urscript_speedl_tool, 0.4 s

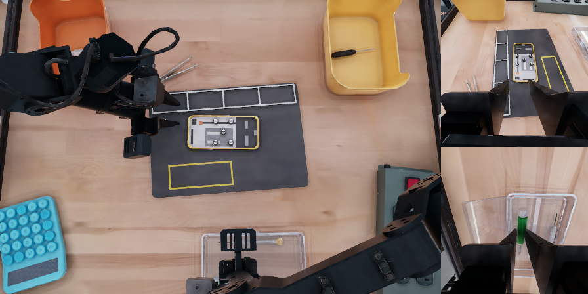R 25 664 -106, -2 100 1, -2 -1 100, 14. L -90 634 187, 69 72 -1, 0 -1 -100, 33. Camera 699, -1 98 19, 100 1 0

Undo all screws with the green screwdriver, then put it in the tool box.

speedl(in_tool([0.001, -0.001, 0.008, 0.00, 0.00, 0.00]), a=5) # right
rq_move(255) # right
speedl(in_tool([-0.044, -0.075, -0.120, 0.02, -0.75, -0.06]), a=5) # left
rq_move(147) # left
